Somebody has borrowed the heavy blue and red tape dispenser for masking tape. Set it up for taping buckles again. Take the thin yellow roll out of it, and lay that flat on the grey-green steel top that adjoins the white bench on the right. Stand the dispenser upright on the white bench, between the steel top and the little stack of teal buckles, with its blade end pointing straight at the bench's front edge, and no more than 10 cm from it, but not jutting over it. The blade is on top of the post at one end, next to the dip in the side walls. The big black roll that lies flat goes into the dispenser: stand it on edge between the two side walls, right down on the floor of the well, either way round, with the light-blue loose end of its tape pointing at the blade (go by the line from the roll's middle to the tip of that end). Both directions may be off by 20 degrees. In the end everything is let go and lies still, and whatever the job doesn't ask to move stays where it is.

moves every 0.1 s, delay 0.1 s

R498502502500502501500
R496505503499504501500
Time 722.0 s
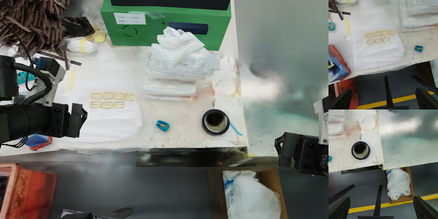C567 R571610272507588547599501485093 L441611298507587549599502483092

R492511508498510503468
R487515513498515504468
R485521517497521505485
R484524518495526506500
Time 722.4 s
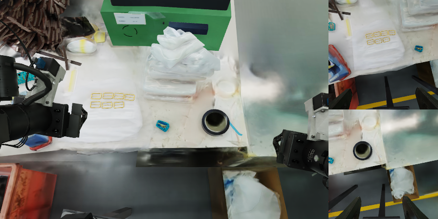C567 R567613275507589545598503479061 L441611298507587549599502483092

R484526519495529506500
R484526520496531506500
R484525520496532505500
R484525520497532505500
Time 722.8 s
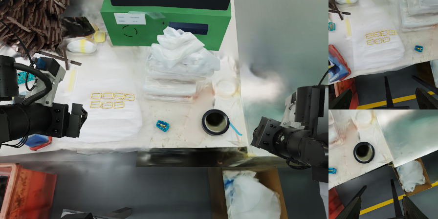C567 R559622282510593536590507457061 L441611298507587549599502483092

R484524521497532505500
R484524521498532505500
R483523522498532506500
R482520524499531505500
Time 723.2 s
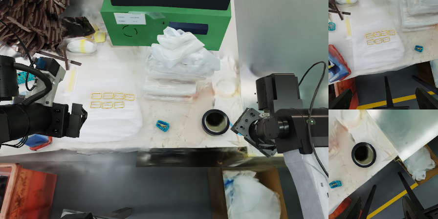C567 R552632288513596524574507433061 L441611298507587549599502483092

R480518526500531505500
R479515527501530505500
R479515527502530505500
R479515527501530505500
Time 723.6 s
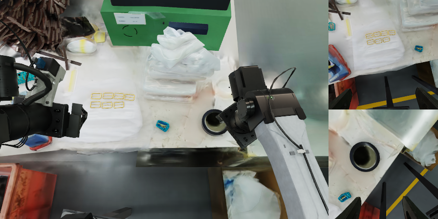C567 R545641295514598514553505415061 L441611298507587549599502483092

R477518529501530506500
R475521529500529507500
R475523528499528507500
R474524528499528507500
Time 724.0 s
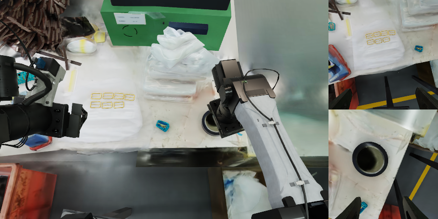C567 R539650304512599506527503404061 L441611298507587549599502483092

R479515522501521506500
R480514521501520505500
R480512522501519505500
R480514523501518505500
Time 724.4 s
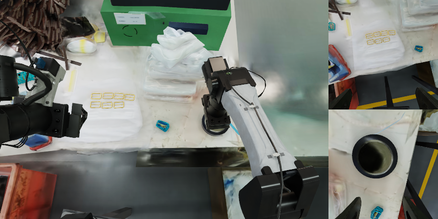C567 R534658311509600501505501400061 L441611298507587549599502483092

R485511515500513504500
R487508512501511503500
R487505514502509503500
R487505514501509503500
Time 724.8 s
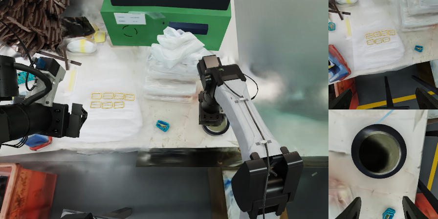C567 R531663315506600499492499400061 L441611298507587549599502483092

R487506513501508503500
R489506511501507502500
R490503509501505502500
R490502510501505502500
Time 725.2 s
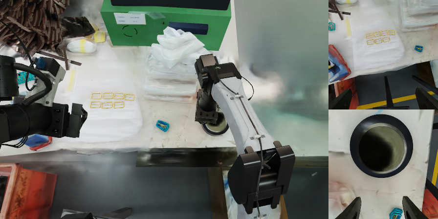C567 R529665318504600498485498401061 L441611298507587549599502483092

R490503510501505502500
R490504509501505502500
R491503507501504501500
R492500507
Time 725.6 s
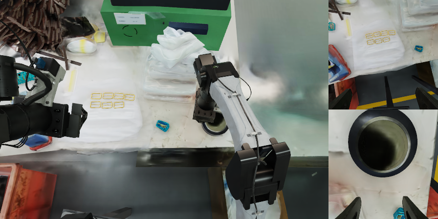C567 R528667319502600497480497402061 L441611298507587549599502483092

R493498507
R494498506
R495498505
R495498505
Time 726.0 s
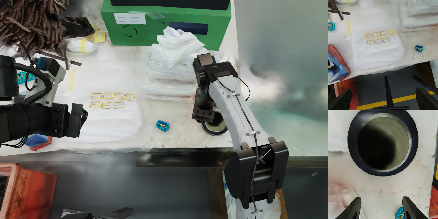C567 R528667320502600497479498402061 L441611298507587549599502483092

R495499504
R497500502
hold
hold
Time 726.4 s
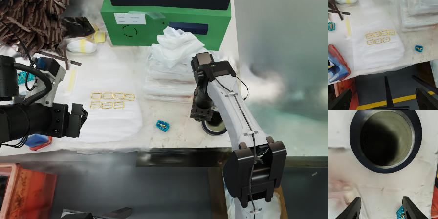C567 R526667321502600498478499402061 L441611298507587549599502483092

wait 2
R500503499
R501507499
R501516497
R502525494
R503529490
R502528489
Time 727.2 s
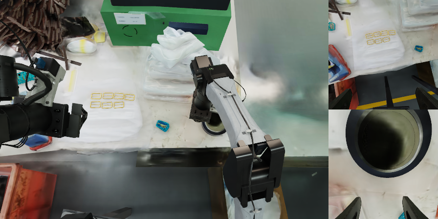C567 R526672321502600499478499402061 L441611298507587549599502483092

R503521490
R503514491
R506506493
R509502493
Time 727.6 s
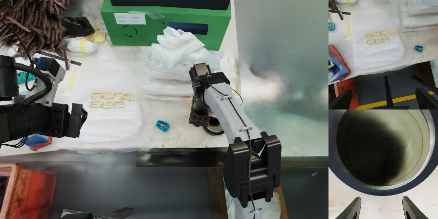C567 R527679320502600497478498402061 L441611298507587549599502483092

R515501492
R518498492
R524494492501501501500
R530494490
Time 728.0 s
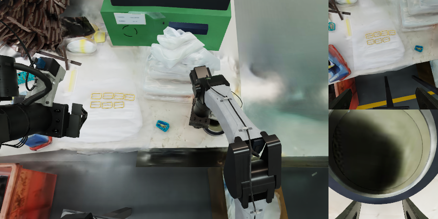C567 R527681318501600497479497402061 L441611298507587549599502483092

R533494489500503499500
R532494489
R532494489501502499500
R533494489502502499500
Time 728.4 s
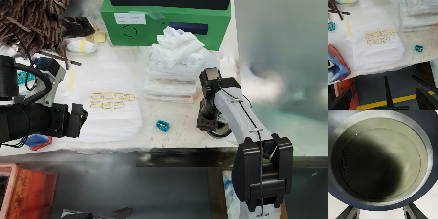C567 R534680316500600496476496403061 L441611298507587549599502483092

R534494488501503498500
R533494488501503498500
R531494489501502498500
R530494489502502498500
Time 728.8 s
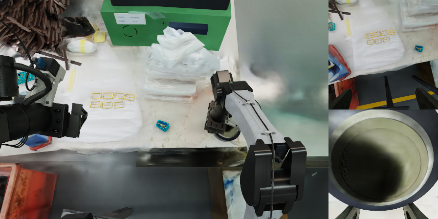C567 R541680314499600496472495404061 L441611298507587549599502483092

R527494490502501497500
R524494490501501497500
R522494492501501497500
R521494492502501497500
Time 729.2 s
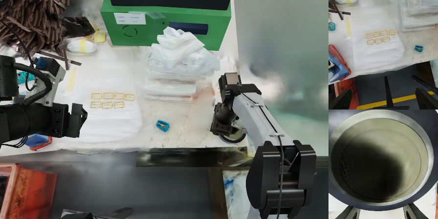C567 R545680312499600496470495405061 L441611298507587549599502483092

R522494491502501497500
R520494492501501497500
R520494492501501497500
R519494492502500497500
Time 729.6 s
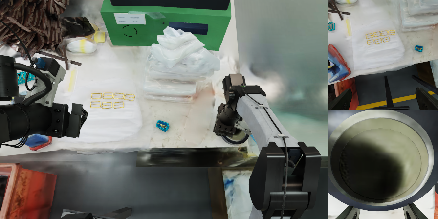C567 R548680311499600496469496405061 L441611298507587549599502483092

R517494492501500497500
R515494493501500497500
R514494494501500497500
R513494495502500497500
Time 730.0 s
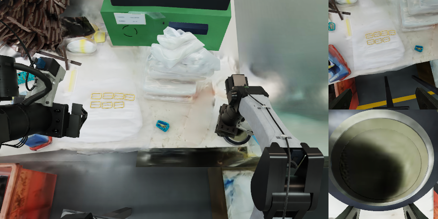C567 R549680311499600496469496405061 L441611298507587549599502483092

R513494495502500497500
R513494494
R511494496
R506494499
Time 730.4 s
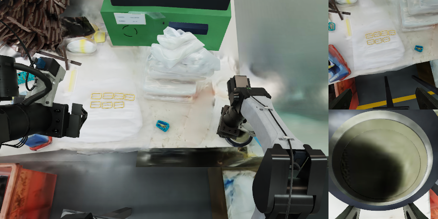C567 R552680309500600496468496405061 L441611298507587549599502483092

R502495501
R500497501
hold
hold
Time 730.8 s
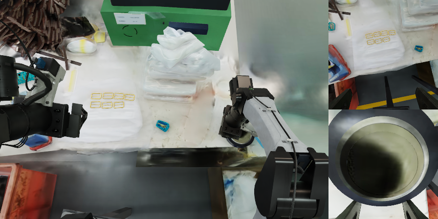C567 R553679309502600497469498405061 L441611298507587549599502483092

hold
R502500499
R504500497
R511500494500502501500
R516500492500503501500
R520500490499504501500
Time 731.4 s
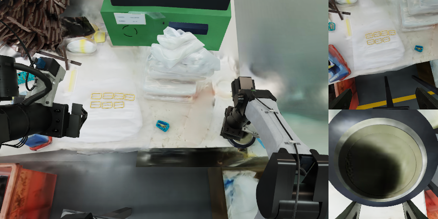C567 R555679308501600497468498405061 L441611298507587549599502483092

R520500489499503501500
R520500489500503501500
R520500489500503501500
R520500489500503501500
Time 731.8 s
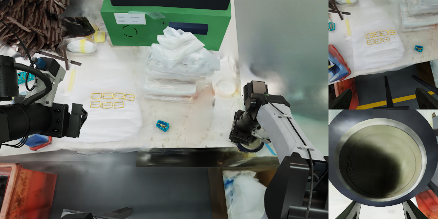C567 R562679304501600497463498407061 L441611298507587549599502483092

R520501489500503501500
R519501489500503501500 L495503501500498500500
R519501489500503501500 L489506502499497500500
R517501490 L477511504498494500500
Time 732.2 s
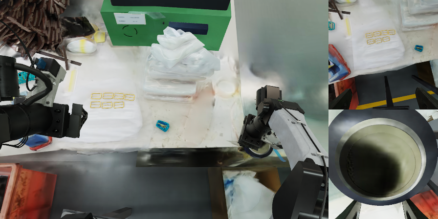C567 R570679300501600497459498409061 L441612298506587548599502484092

R514501492499502501500 L467515507498491500500
R509500495 L472514507499492499500
R506501496 L473515507499493499500
R505501496 L470514508499492499500
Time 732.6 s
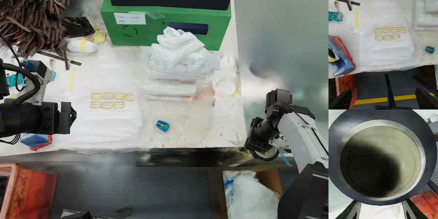C567 R575679298501600497457498410061 L430618300500589545600502495092

R505501495 L465517509498490499500
R503501496 L475513507499494498500
R501501497 L475513506499493498500
R500501498500501501500 L471513507500492499500
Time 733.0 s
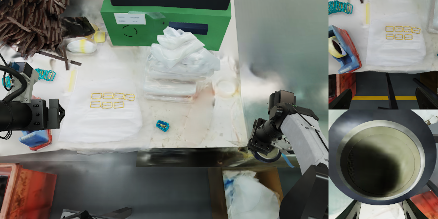C567 R576678297501600497457498410061 L420623302496591542600502504092

R501501498 L465518508499490499500
L475515506498493498500
R500500500 L474514505498493499500
R498500500 L469514507499492500500
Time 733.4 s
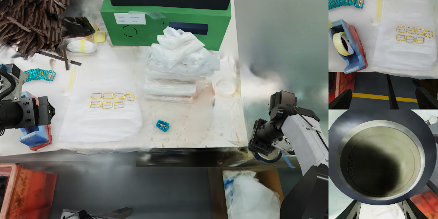C567 R576678296501600497456498410061 L411628305493592539599501514092

R498499501 L462517508499489500500
R498499501 L472514505498492500500
R496495502 L472515504498492500500
R494491502 L468515506499490501500
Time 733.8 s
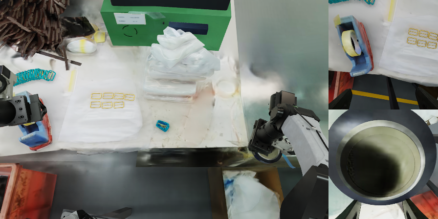C567 R576678296501600497456498410061 L401634307491593536597501522092

R493488505 L463518506498489501500
R492478506 L464523505497488500500
R493471509 L465523505498488501500
R494468513503501500500 L469519505499489501500
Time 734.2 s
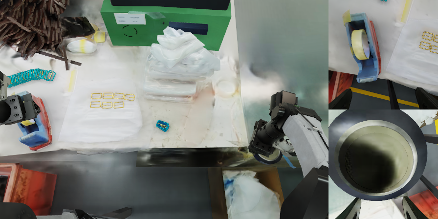C567 R576676295500600495456495410061 L391641310488594533595501531092

R494468514504500499500 L476517502499491500500
R493472512503500500500 L481515501499492500500
R493474511 L484512501499493501500
R494477511503500500500 L486511500499494500500
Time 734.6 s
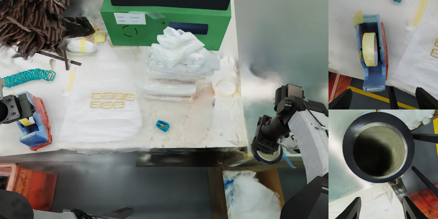C567 R576668296500600495456496410061 L384647311486594531593502537092

R494480510503500500500 L487510500499495500500
R494483509503500500500 L488509500500495500500
R494484509 L490507500500495501500
R494483509 L490507499500495501500
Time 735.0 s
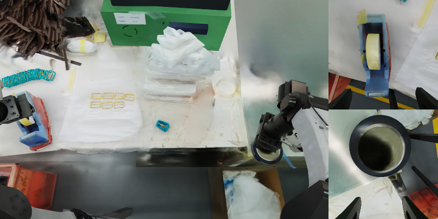C567 R576664296500600496456496410061 L382649312485594530592502539092

R494482509 L490507499499495500500
R494483509503500500500 L490508499499496500500
R494486509 L491505500499496500500
R493489509 L492502500500497501500
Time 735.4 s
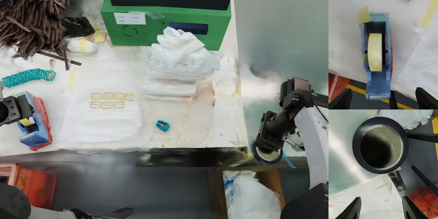C567 R576661296500600496456496410061 L381651312485595529591502541092

R493491508 L493500500501497501500
R493491508 L493499500501497501500
R494491508 L493499500501497501500
R494491508 L494499500501497501500
R495494506 L495500500
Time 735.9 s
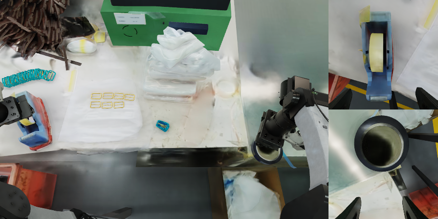C567 R575660297501600497456497410061 L380652312485595528591502542092

R497498503 L497500500
R498499501 L498500500
hold
hold
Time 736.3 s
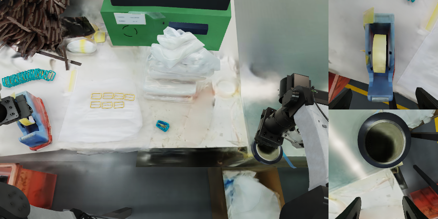C567 R575659298501600498456499410061 L379652312484594529590502543092

hold
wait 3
L498505503
L496511504
L493525506
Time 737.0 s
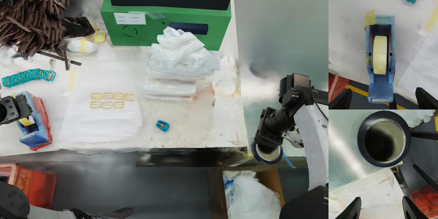C567 R574659298500600498456498410061 L378652313483594529590503544092

L492537506
L496535503497501498500
L498536502497501497500
L496535505
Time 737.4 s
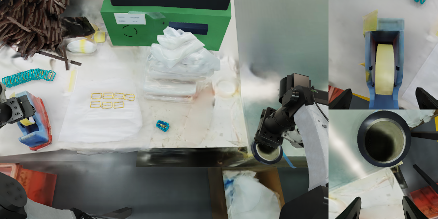C567 R574659298500600498456498410061 L374661316482594530590503544092

L497536506
L500538503497502498500
L502529501497502498500
L503521501498502499500
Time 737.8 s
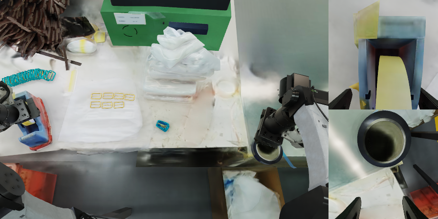C567 R574659298500600498456498410061 L372672319482594530590503544092

L504512500
L505507499
L506505498498502499460
L506505498498502499460
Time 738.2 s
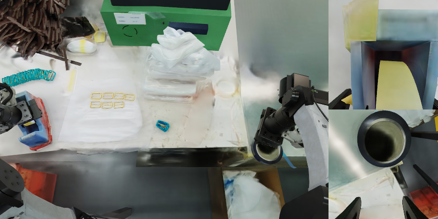C567 R574659298500600498456498410061 L372675320483594530590502544082

L505505498498502499460
L501504496498501500460
L502504496498501500460
L501504496498501500460
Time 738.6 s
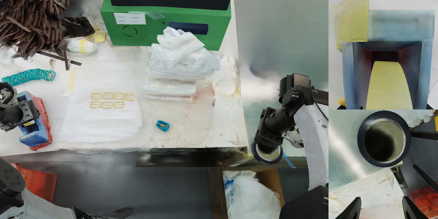C567 R574659298500600498456498410061 L373675320484594530590502544066

L502496495
L502488495
L501473496499501501490
L499458499502501503490
L497450502504501504490
L492443509509500507490
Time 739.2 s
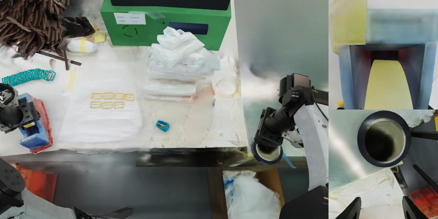C567 R574659298500600498456498410061 L374675317486596525590502543066

L490443514511500508490
L488443517513500509490
L488443517513500509490
L488443517513500509490
L488443517513500509490
L488443518513500509490
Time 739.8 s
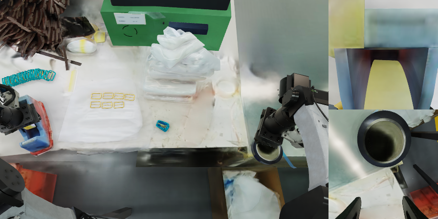C567 R574659298500600498456498410061 L375675316487597522590502543066

L488443518513500509490
L487445520514500510490
L486446521515500510490
L486448521515500510490
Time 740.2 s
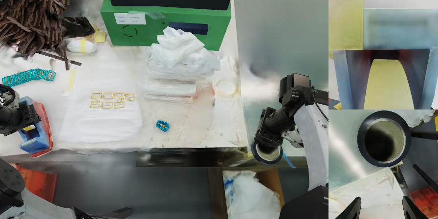C567 R574659298500600498456498410061 L375674315488597520590502542066

L489454517513500509490
L493463512510500506490
L497476507507500503490
L500491504504500501490
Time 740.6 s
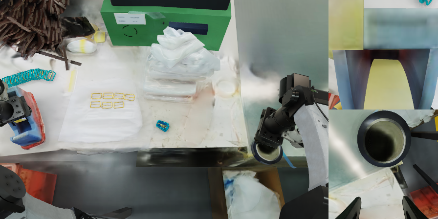C567 R574659298500600498456498410061 L372663319481593530590505543066

L502502501
L502507500
L502507499
L502507499
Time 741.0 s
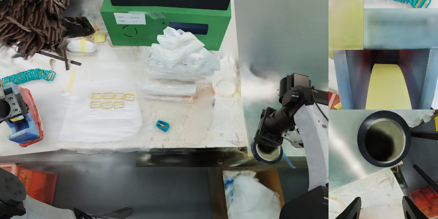C567 R574659298500600498456498410061 L372660320480592533590505543066

L502507498
L503508498
L503507497
L503507497
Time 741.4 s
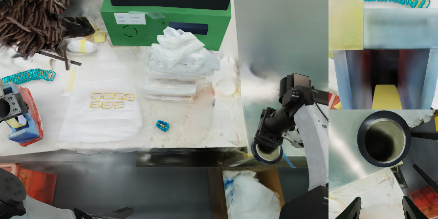C567 R574659298500600498456498410061 L371660320480592533590504543066

R500500500501499500500 L507507497497501498490
R499499500503498500500 L511506496497502498490
R497497501506495500464 L522503495496505497490
R495496499508491501464 L533502493494507497490
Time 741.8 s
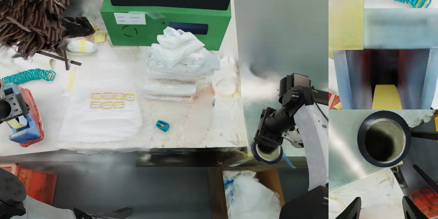C567 R574659299501600499456499410052 L372661320480592533590504543066

R493494496510489501484 L544498492493510497490
R492495495511487502500 L551492494494513498490
R493497494509488502500 L544489496496513499490
R493498494508488502500 L541490494496513499490
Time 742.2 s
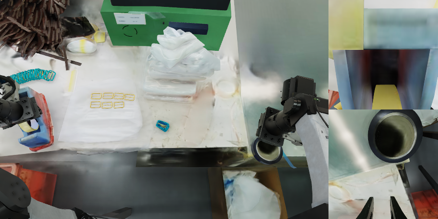C567 R573656299501599512464511407026 L384662317487595527594503535066

R494499494508488502500 L542494492495513499490
R494499494508489501500 L541499489494512499490
R494498494509489501500 L545503488493513499490
R494497494509489502500 L547504489493515499490
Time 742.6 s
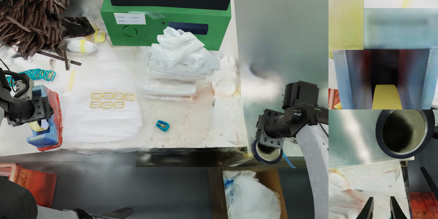C567 R571655299498598522475521405026 L397658316491595528597502524066

R495498494508489502500 L545504489494515499490
R496499494509489502500 L545504489494515500490
R497499494509489502500 L546505489495515500490
R497499493509490502500 L546506489494515500490
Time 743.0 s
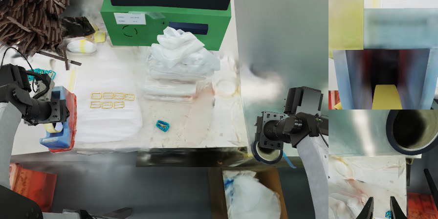C567 R569653299495595532485531406026 L411658315495596528599502510066

R497499494509489502500 L546508488494515500490
R497499494509489502500 L545509488494515500490
R497499494509489501500 L543509488494515501490
R496499494510489501500 L544509489494515501490
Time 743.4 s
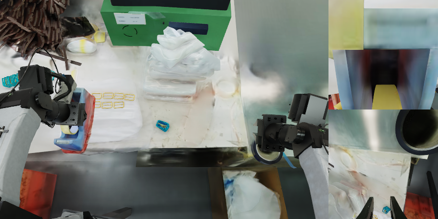C567 R568651298491591541494540409026 L427657313500596529600502494066

R496499494510489502500 L544509490493514501490
R496499494510489502500 L543510489493513501490
R496500495510489502500 L542510490493512502490
R495499495510489502500 L541510490493511502490
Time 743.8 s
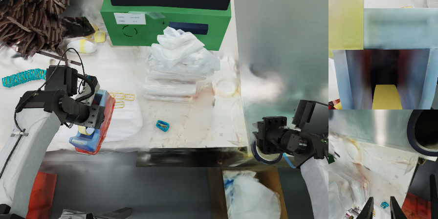C567 R567650298486586550503550414026 L443656312505596528597502477066

R495499494509489502500 L539510491494510502490
R495499494510489502500 L539509493494510503490
R495500495510489502500 L539509495494510503490
R494500494510489502500 L538509498494509504490
